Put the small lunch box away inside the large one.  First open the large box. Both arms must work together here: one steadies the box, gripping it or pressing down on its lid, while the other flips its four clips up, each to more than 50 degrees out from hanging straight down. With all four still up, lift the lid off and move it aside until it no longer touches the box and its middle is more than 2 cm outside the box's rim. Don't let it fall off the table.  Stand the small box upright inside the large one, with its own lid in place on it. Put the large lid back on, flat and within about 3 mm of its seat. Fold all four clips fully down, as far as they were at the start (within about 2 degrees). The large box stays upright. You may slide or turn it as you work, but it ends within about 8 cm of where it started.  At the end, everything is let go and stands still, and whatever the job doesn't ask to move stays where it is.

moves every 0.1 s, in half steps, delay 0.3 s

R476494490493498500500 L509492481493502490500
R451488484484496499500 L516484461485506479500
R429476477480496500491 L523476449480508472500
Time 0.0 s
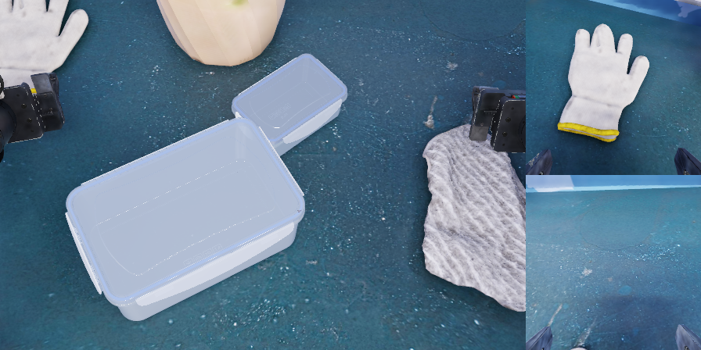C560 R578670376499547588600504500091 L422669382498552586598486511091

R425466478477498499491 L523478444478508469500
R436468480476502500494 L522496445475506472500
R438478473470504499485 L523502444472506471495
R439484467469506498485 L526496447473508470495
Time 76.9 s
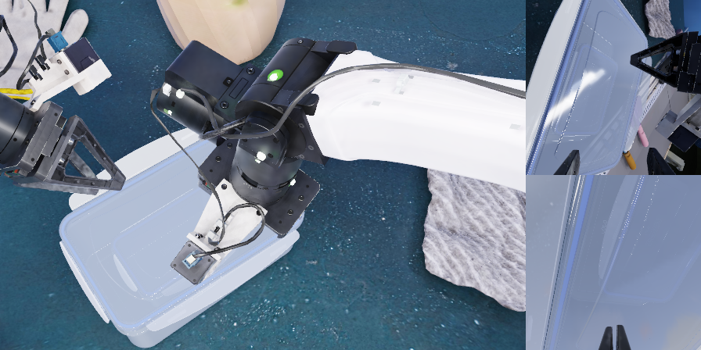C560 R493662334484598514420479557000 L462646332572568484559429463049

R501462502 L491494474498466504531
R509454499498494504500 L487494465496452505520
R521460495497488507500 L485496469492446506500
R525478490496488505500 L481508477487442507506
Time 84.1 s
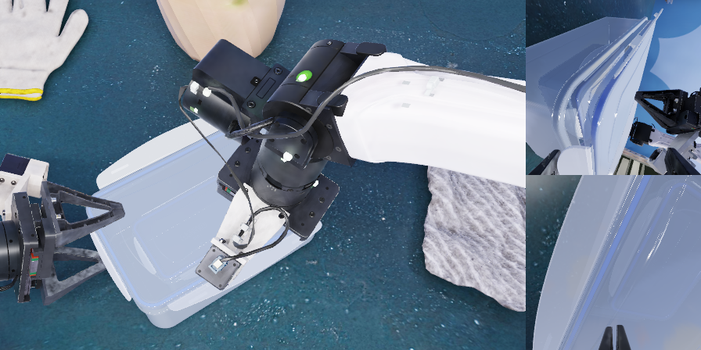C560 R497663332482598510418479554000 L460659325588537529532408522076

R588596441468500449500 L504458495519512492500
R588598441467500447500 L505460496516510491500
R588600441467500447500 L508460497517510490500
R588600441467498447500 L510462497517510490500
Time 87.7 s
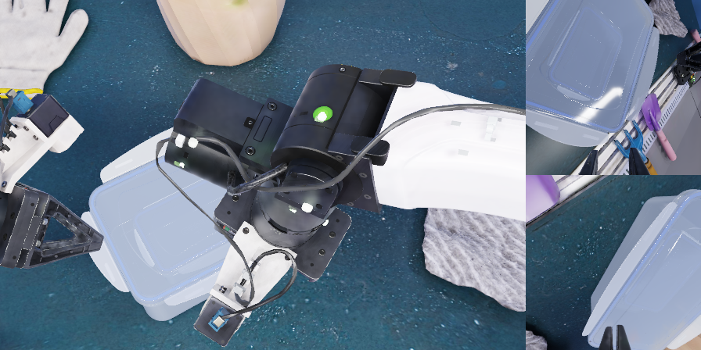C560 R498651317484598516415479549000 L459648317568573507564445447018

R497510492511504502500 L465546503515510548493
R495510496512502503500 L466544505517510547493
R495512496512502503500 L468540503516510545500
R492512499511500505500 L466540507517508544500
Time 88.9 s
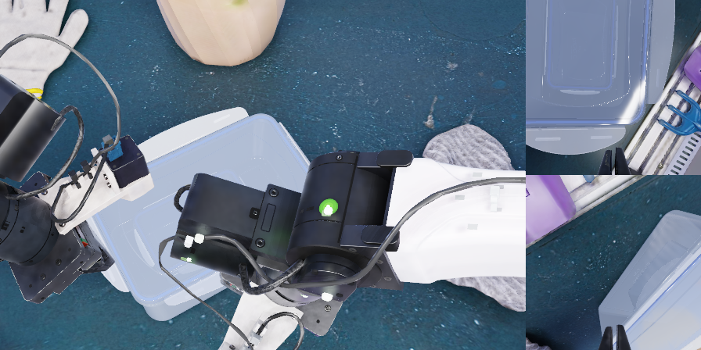C560 R499657311484596525415474545000 L462653313540591511551488415000

L463526514508492524500
L465524513506494523500
L468524511505494521500
L473522507503494518500
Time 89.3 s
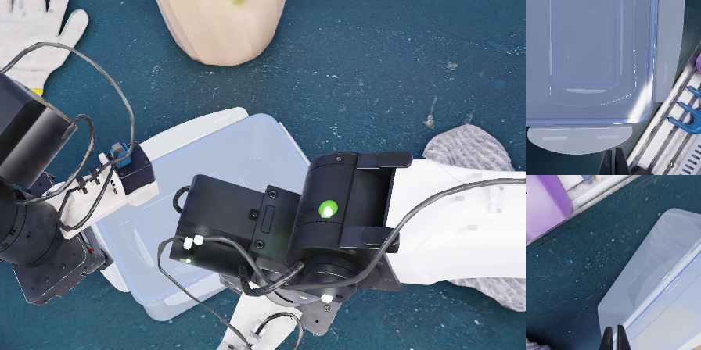C560 R499657311484595526415473545000 L461654314536592514550494414000

L477520502502496516500
L482516498501496512500
L489510498499498508500
L496504498
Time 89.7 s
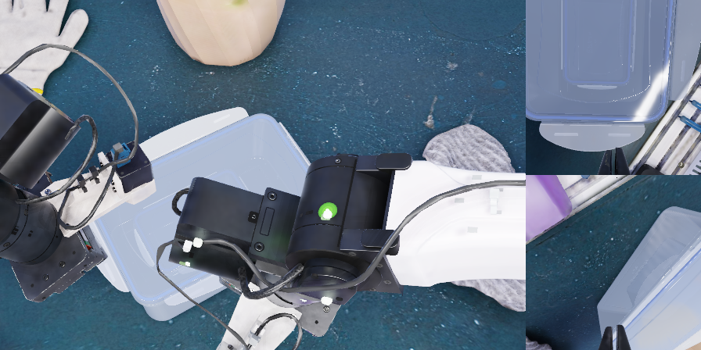C560 R499657311484595527415473545000 L459655316530594517552499415000

hold
hold
hold
hold
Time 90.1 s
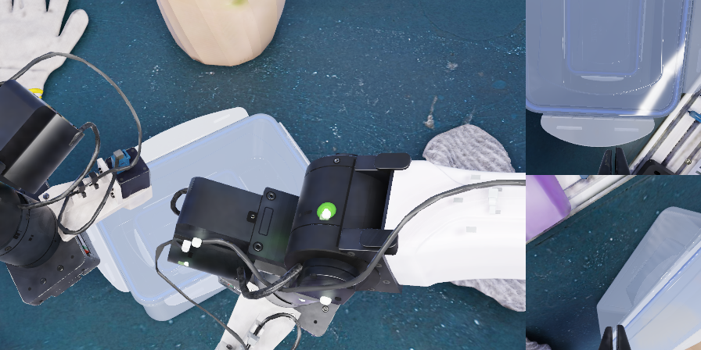C560 R499657312484595527415473545000 L457657316526595517553501415000

R497520500498504501500
R494536502500508503500
R496538501500508503500
R500546503
R501542504
R501538504
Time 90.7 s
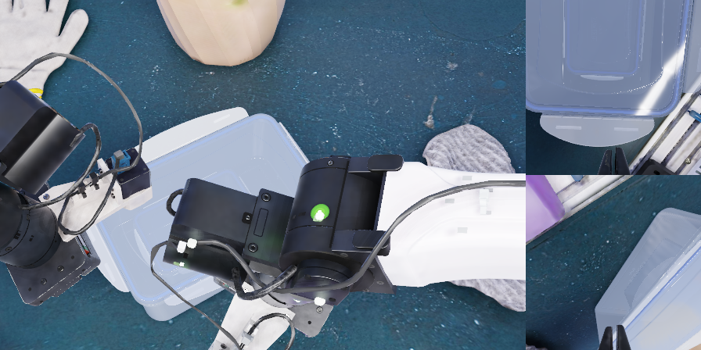C560 R497659312484595527416472547000 L457657316525595517553501415000

R500528510
R499520516
R500516517
R500514520
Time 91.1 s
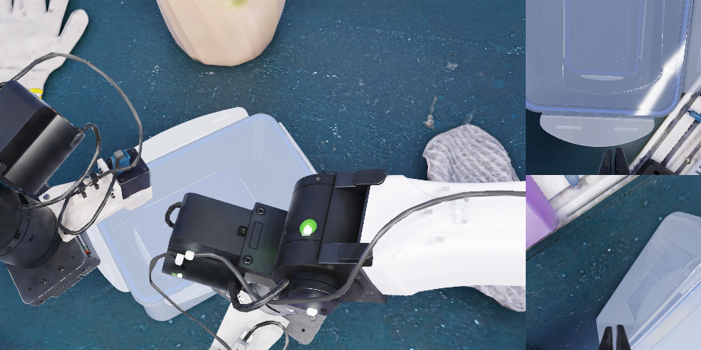C560 R497663312484595527417472548000 L457657316525595517553501415000

R497510520
R494506519
R493502517
R492498513
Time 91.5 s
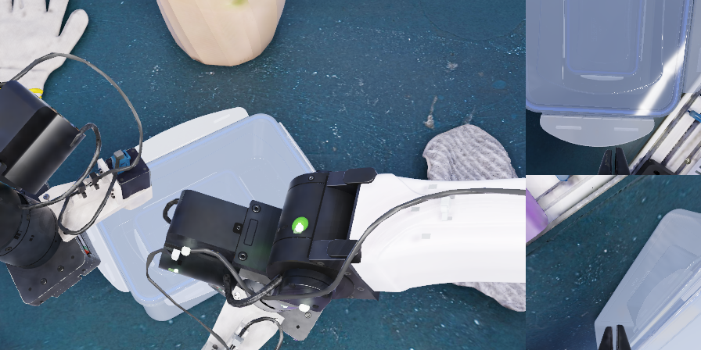C560 R496665314484595528418472549000 L457657316525595517553501415000

R494498509
R496500508
R496500508
R495500506
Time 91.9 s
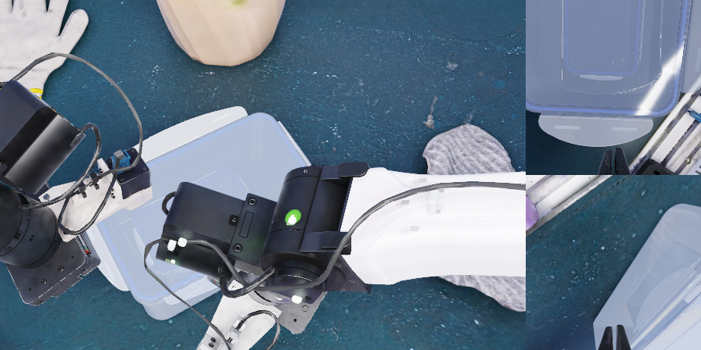C560 R496666315485595528417473549000 L457657316525595517553501415000

R495500504
R496500501
hold
hold
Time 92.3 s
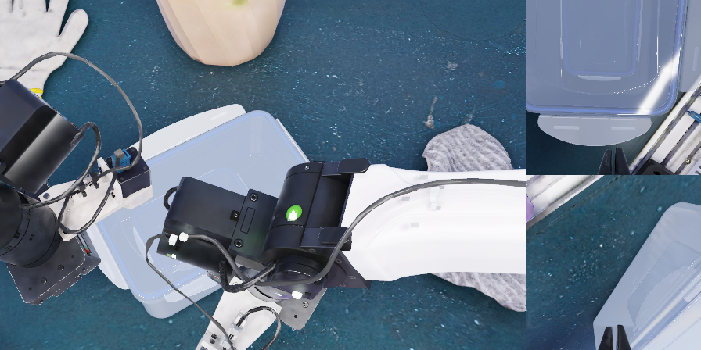C560 R496666316485595528417472549000 L457657316526595517553501415000

hold
R511494492 L498502504
R522486486 L497502510
R531458488 L497502512502502499500
R539432492 L496502515
R549426514494508502500 L499500516500504497500
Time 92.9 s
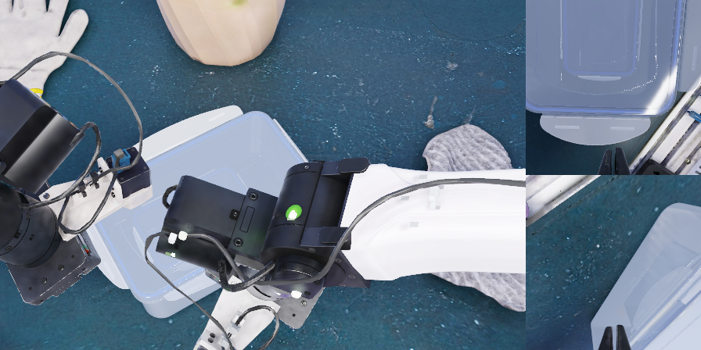C560 R495666316484595528417472548000 L457657316525595517553501415000

R556432536487514507500 L501502514500506497500
R558452539485516506500 L502500513499506496500
R552474544480514507500 L504498509501506494500
R540488548478510511500 L505498506502504496500
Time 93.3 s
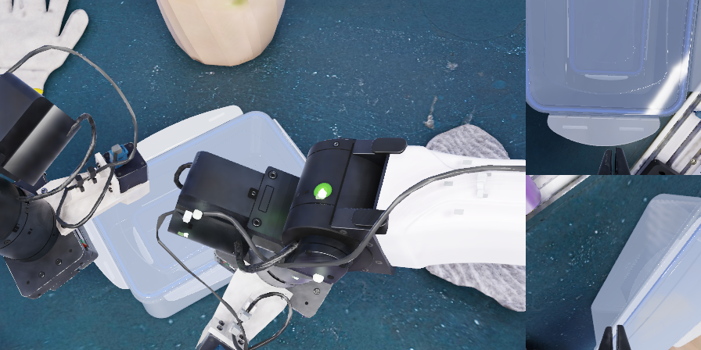C560 R498657318481594528419469550000 L456658318524595517553502415000

R530492555478510514500 L507498503
R525500561477510516500 L505498504
R512506561477508519500 L504498502
R506514560474508519500 L504498502
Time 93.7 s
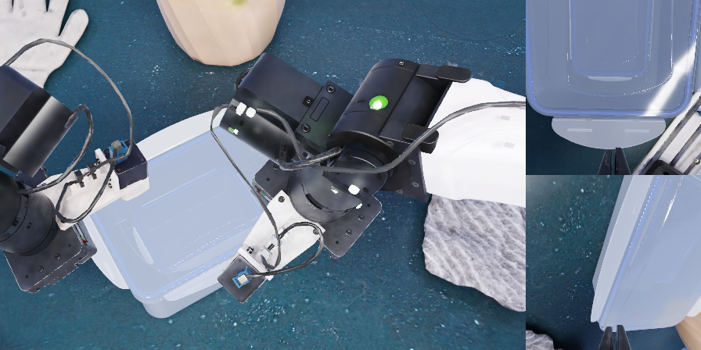C560 R506653330480595523428470563000 L455658319525595517552502415000

R501514553475506520500 L504498502
R494510544478504521500
R493506532481504518500
R493504525483502517500
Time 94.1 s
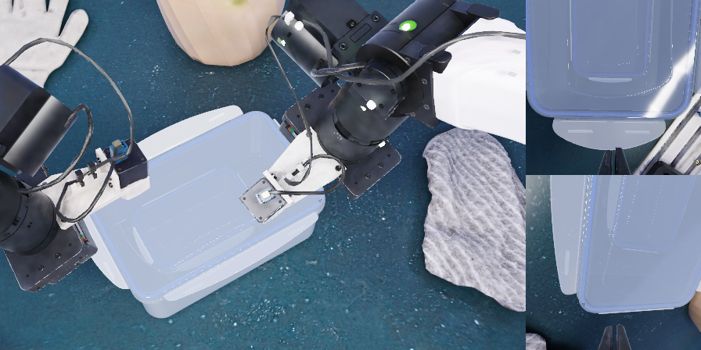C560 R511655343475596515438472573000 L456658319525595517552502414000

R493502510488500514500
R495502506487500512500
R495502504488500511500
R496502505485502511500
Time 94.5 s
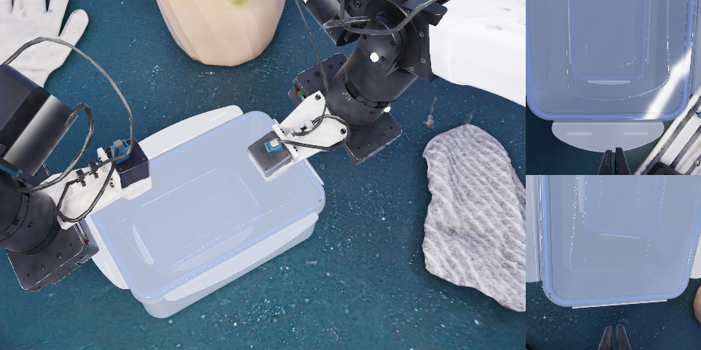C560 R512656351468594510443473578000 L456658319526595517551501414000

R498504504487504509500
R498502504487504509500
R498502501487502509500
R500502503486502508500
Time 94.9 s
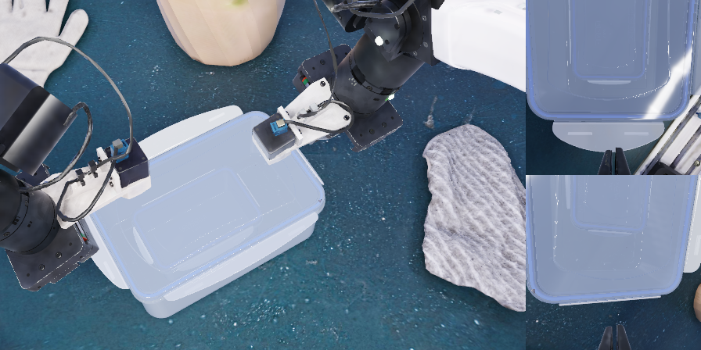C560 R512657354464593507446473580000 L456658319526595517551501414000

R499502496487502507500
R497502490489500505500
R497502482490498503500
R497502482491498501500
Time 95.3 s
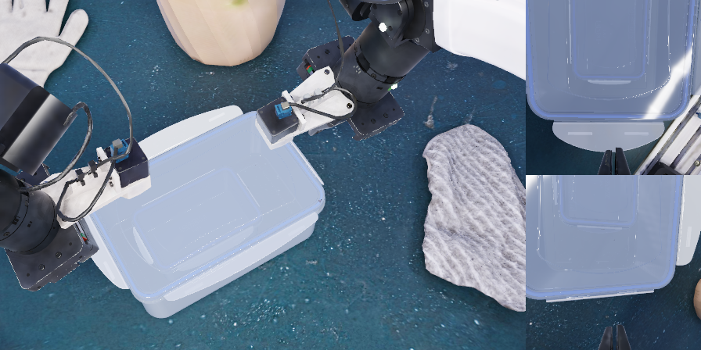C560 R512657357461592505449474582000 L456658319526595517551501414000

R500502483491498501500
R500502483491500501500
R499502486493500500500
R500502490
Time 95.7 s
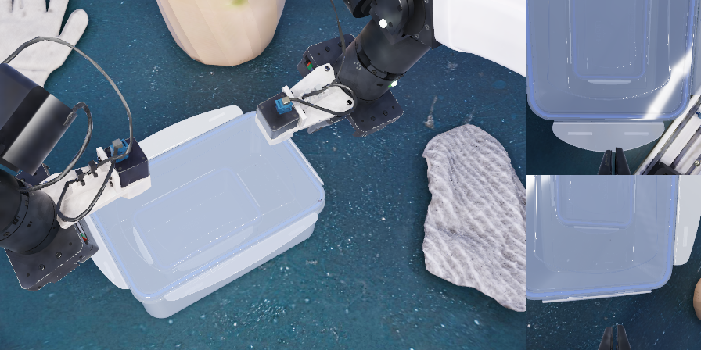C560 R512657357459591504450474582000 L456658319526595517551501414000

R500502493
R499502496
hold
hold
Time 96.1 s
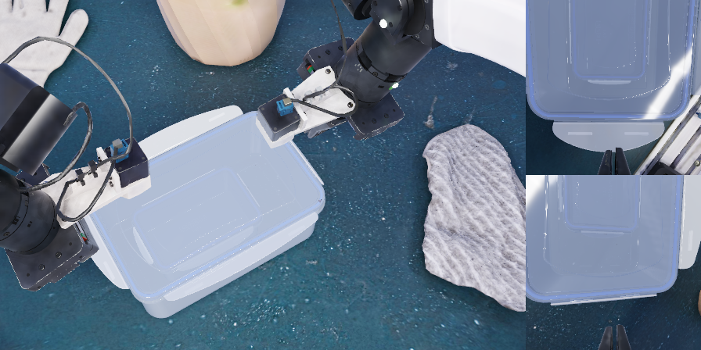C560 R512657355459591501449476583000 L456658319526595517551501414000

hold
R500512500 L500512500
R500524500 L500522500
R503532500 L498532497
R506542501 L494542495
R508542504 L489542491
R510540507 L489544491
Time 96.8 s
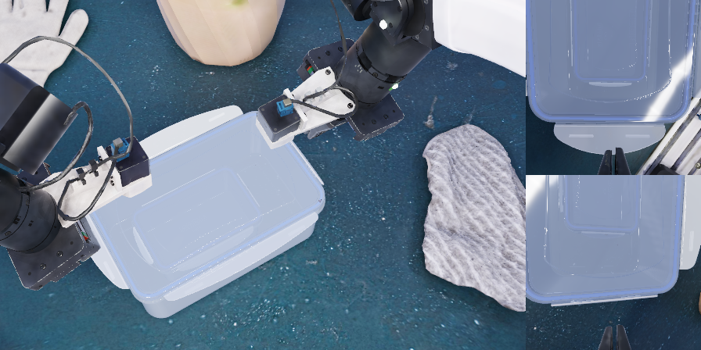C560 R512658355459591501449476583000 L456658320527595518551502414000

R507538507 L494544495499502498500
R505538506502498503500 L499542498
R486534495499496506500 L515534511504502495500
R474532484497494510500 L531528522507504490500
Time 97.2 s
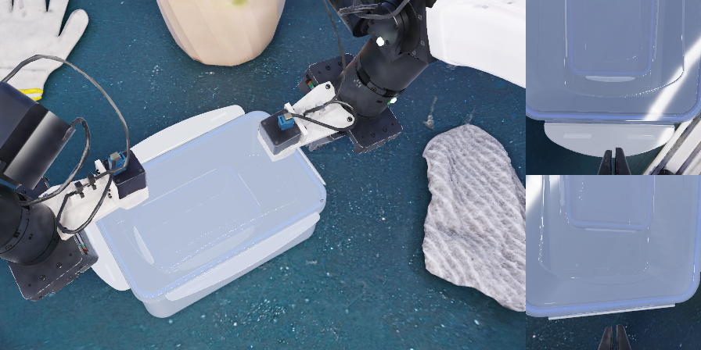C560 R513664355460591500450478583000 L455663319527595518552502414000

R464528477497492512500 L544522530511504487500
R459528470497490512500 L550520535513504483500
R457530467494490512500 L549516534513504483500
R457530464491490511500 L549510536516502481500
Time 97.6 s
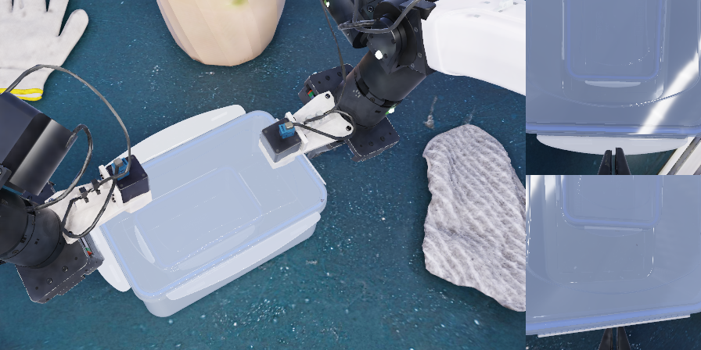C560 R512668355458591500450477583000 L456667320529594519552502414000

R459530463489490513500 L550504538519504479500
R462530461489488513500 L551500540521504478500
R479528471492492506500 L531506522512502486500
R495528484494496499500 L508514504505500496500
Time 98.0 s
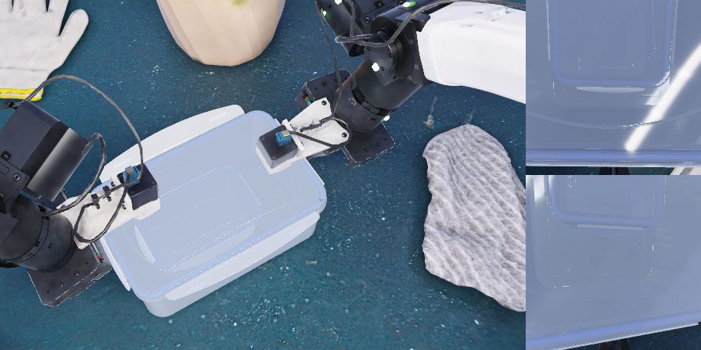C560 R512671356458591503451475583000 L457671320527595517551501414000

R505528489495498496500 L498516494501500502500
R519496496 L482490486
R534466505 L469462478
R528440485504492492500 L472440495496512498500
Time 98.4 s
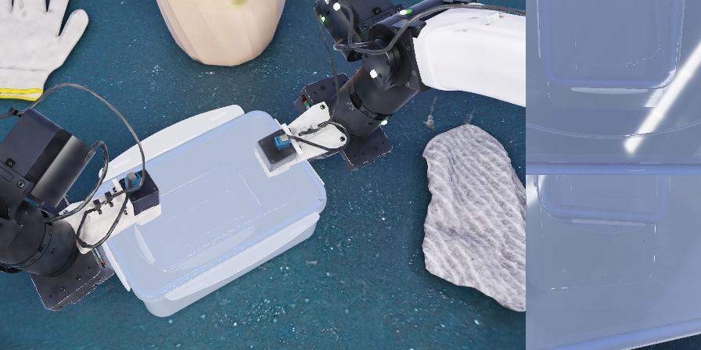C560 R512673356458591503451474583000 L457674320527595517551501414000

R521418468516488488500 L483430517490526497500
R498410432526480481500 L507436544483540497500
R485408415531476475500 L529448551480552497500
R480436414531478471500 L545464552481552494500
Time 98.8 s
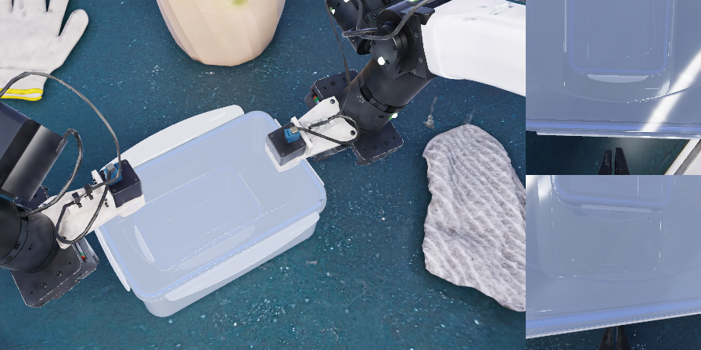C560 R515670355460592501450478584000 L454666321529593521552503415000

R482462424528484470500 L548472549485548493500
R487476445524492472500 L543480538487540492500
R484482450525494477500 L542492541486534495500
R476480453528492480500 L543500543486532495500
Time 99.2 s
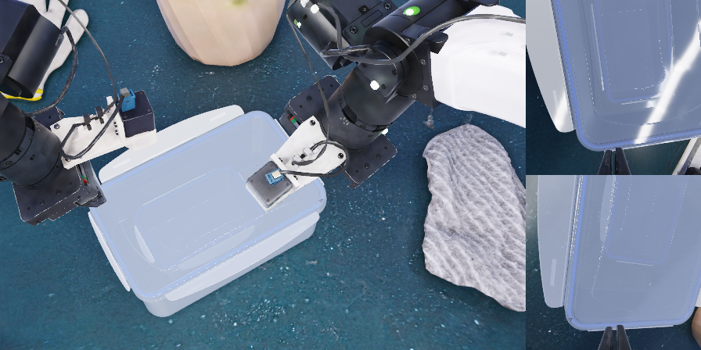C560 R508657341466594507435471570000 L458657334533594509535496407000

R472478458528492485500 L542504541485528496500
R474480467528494487500 L537510535485526496500
R479484478526496491500 L532512524485524496500
R482488486524498492500 L527514517486520498500
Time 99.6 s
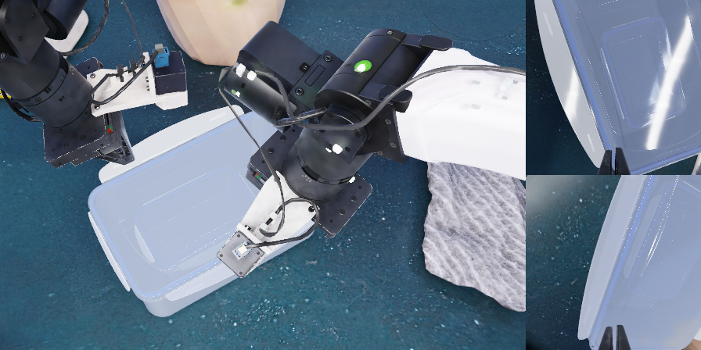C560 R502656329477597511424475560000 L465654345535594500520493402000

R486492491521498495500 L521514509486518498500
R491492501516502495500 L515512497487512499500
R492496503515502497500 L513512493487510499500
R492498503515500497500 L511512492487510499500
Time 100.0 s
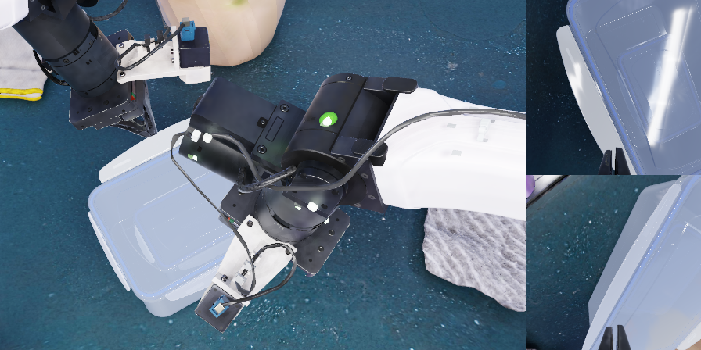C560 R498656322481597518419474553000 L469655353536593494510490401000

R490500500515498497500 L514514495487510499500
R490500500513498498500 L514516495487510499500
R491502501513500498500 L513516493487510499500
R491502501513498498500 L511516495487508499500
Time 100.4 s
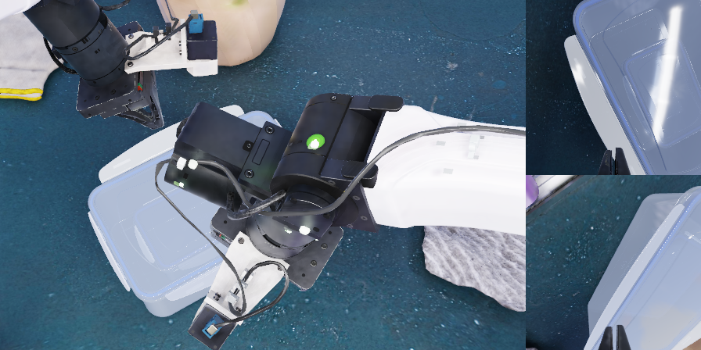C560 R496656319482596521417474550000 L471655355536593492507489401000

R492502503513500498500 L511516492487508499500
R495502506512500499500 L508514487487506499500
R497500512510502500500 L507512483487506499500
R498498514510504500500 L506510481487504499500
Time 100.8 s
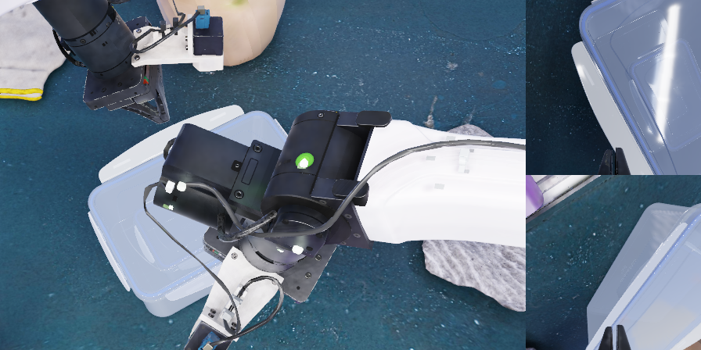C560 R495657317483596522415474547000 L472656358536593490504488401000

R499498513508504501500 L506510481490504500500
R499500513508502501500 L504510482488502501500
R499500508507502500500 L504510482488502501500
R502500506 L503510483490502500500
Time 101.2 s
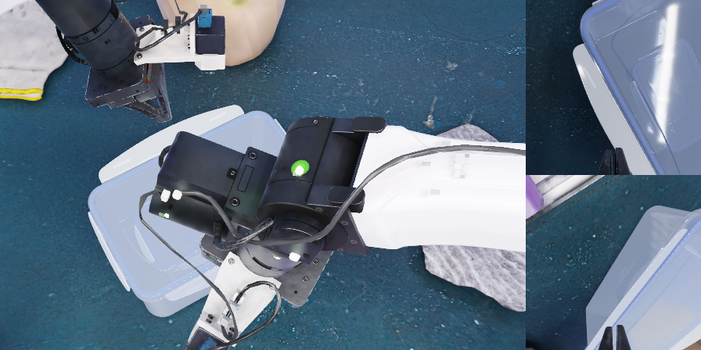C560 R495657317483596523415474546000 L472656358536593490503488401000

R502502503 L502508489493502500500
L501502492
R502504499 L501502494
R502504499 L502502496
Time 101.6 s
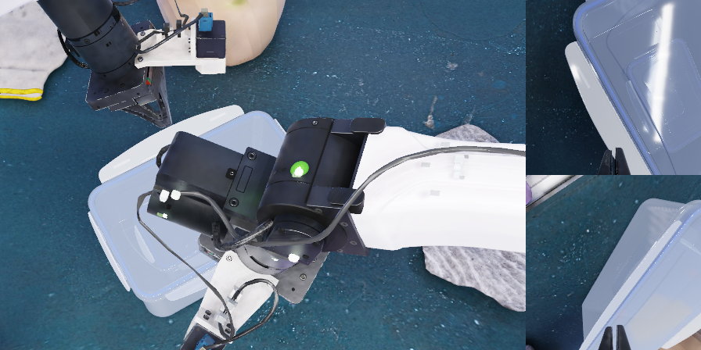C560 R494656318483595527416472546000 L472658357536592486502484401000

R503504498
hold
hold
hold
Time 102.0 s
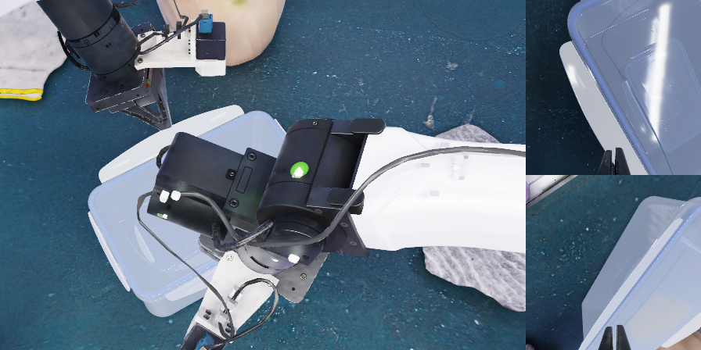C560 R494656319484595527416472546000 L472658356536592485502483401000

hold
R500510500 L501512502
R502522499 L501524502
R502530499 L501532504
R500530497 L498538504
R498528494 L498536511
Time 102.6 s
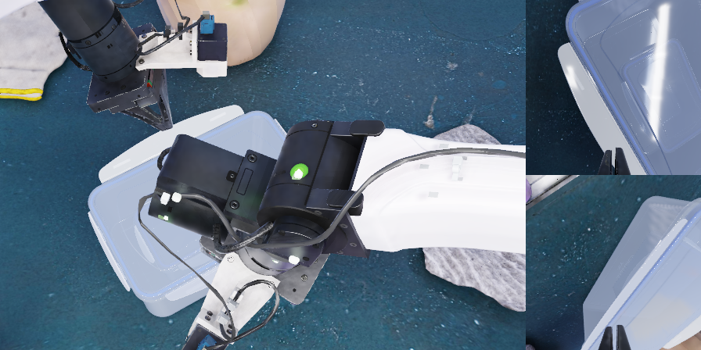C560 R495657318484595527416473546000 L473658356535592485502483401000

R499528491 L493536515
R495526496 L494540512
R491524501502502506500 L495542506500500500500
R478516518507502510500 L502540489496500498500
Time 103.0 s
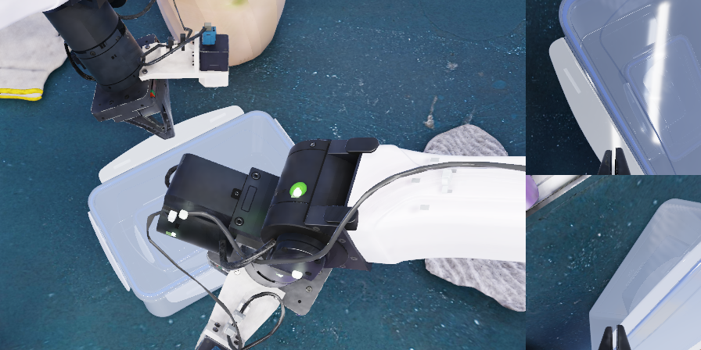C560 R496663317485595527415474546000 L473662356536592483501482402000

R466512535511504515500 L507540473490500497500
R455506547513504518500 L511538457485502496500
R447498556518504522500 L516534447482502496500
R446494559519506523500 L517530448482502496500
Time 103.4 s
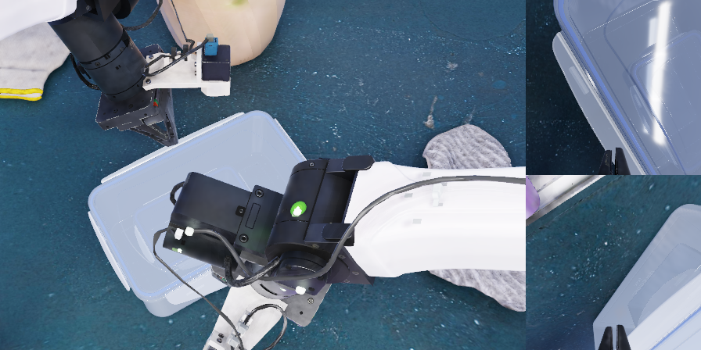C560 R497667317485595527415474546000 L473667356536592483500482402000

R447490556520504525500 L516530444480502497500
R456490549519504523500 L514526451480502497500
R455490547518504522500 L514524451479502498500
R474496526509500513500 L504520475488500501500
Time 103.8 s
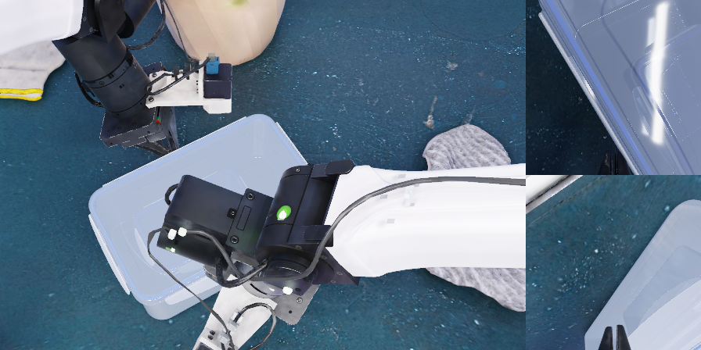C560 R495671319485595527416473547000 L474672354537591483500482402000

R494504505502498503500 L496516501500498503500
R500506497498496501500 L491512509504498505500
R510478483 L482484523504498505500
R519450469 L474458539
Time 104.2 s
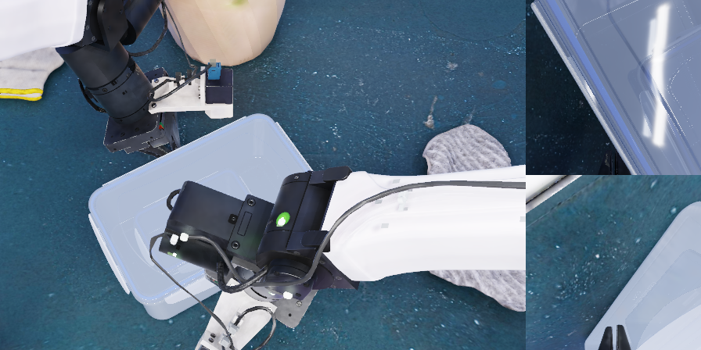C560 R495674319484595528416472547000 L474674354538591483500482402000

R523414464500498500514 L471424545510498507514
R521388465500500503510 L466404542517498513510
R520368473500502503532 L463392527518498519532
R521360478501502502524 L461378521521500522523
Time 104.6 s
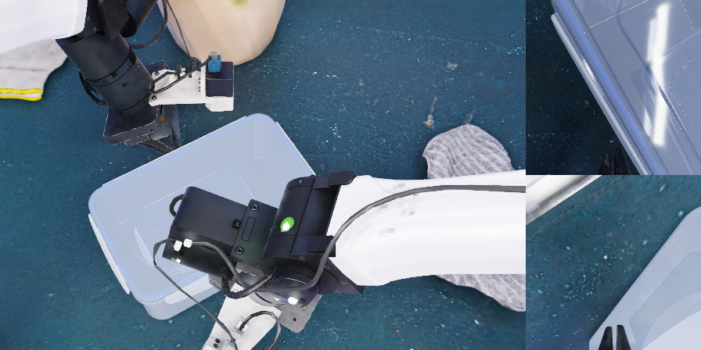C560 R496672316485595527415473546001 L474671357538591484500483401001

R526370478500502497539 L462370520524498520539
R531382478499502496526 L465374513524498520526
R532424487500502493513 L466416500516498515514
R530456493501502494500 L470454492509498513500
